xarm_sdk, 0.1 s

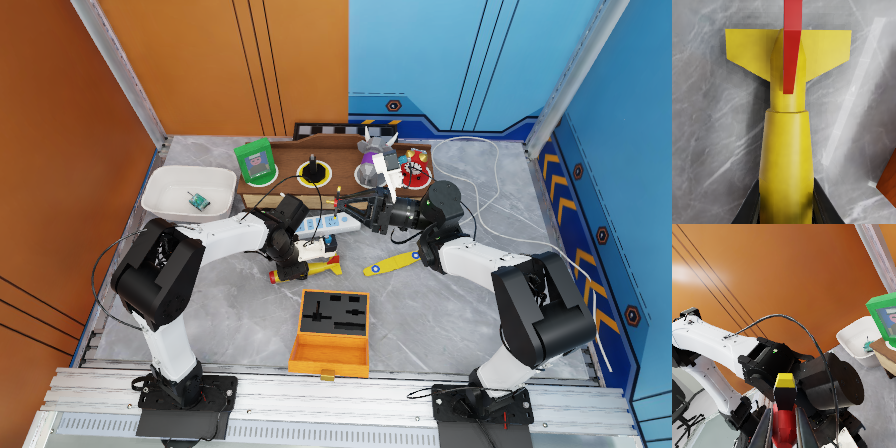R 311 -12 282, 9 99 10, 82 -2 -57, 15. L 289 91 20, 6 -26 -96, -96 -28 2, 31. Camera -134 -26 905, 54 4 -84, 4 -100 -2
right.set_servo_cartesian([310.6, -12.5, 282.0, -80.2, -54.4, -13.4])
right.set_gripper_position(140)
left.set_servo_cartesian([288.6, 91.2, 19.6, 179.0, -15.6, -73.3])
left.set_gripper_position(279)

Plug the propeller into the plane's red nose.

right.set_servo_cartesian([310.7, -12.5, 282.0, -80.2, -54.4, -13.4])
right.set_gripper_position(0)
left.set_servo_cartesian([298.9, 85.8, 65.1, 178.5, -19.6, -64.9])
left.set_gripper_position(0)
